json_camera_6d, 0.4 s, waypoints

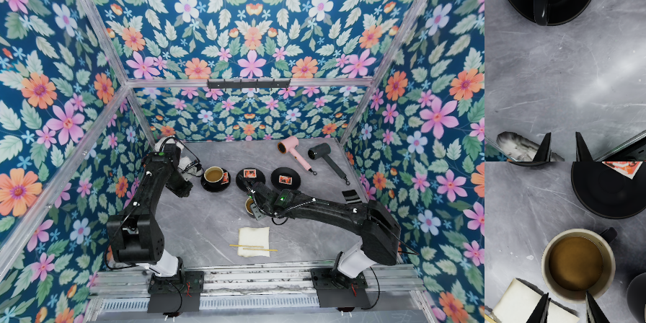R 64 193 830, -25 22 94, 85 -41 32, 35. L -237 130 813, 10 55 83, 79 47 -40, 21. Camera 876, 0 -64 -77
{"right": {"position": [0.064, 0.193, 0.830], "rotation": [-0.457, -0.885, 0.089, 0.854, -0.408, 0.323], "gripper": 0.035}, "left": {"position": [-0.237, 0.130, 0.813], "rotation": [0.608, -0.694, 0.385, 0.788, 0.467, -0.401], "gripper": 0.021}}

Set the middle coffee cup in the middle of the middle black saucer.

{"right": {"position": [0.048, 0.197, 0.825], "rotation": [-0.490, -0.864, 0.119, 0.838, -0.429, 0.337], "gripper": 0.034}, "left": {"position": [-0.249, 0.111, 0.818], "rotation": [0.586, -0.730, 0.351, 0.802, 0.459, -0.383], "gripper": 0.022}}
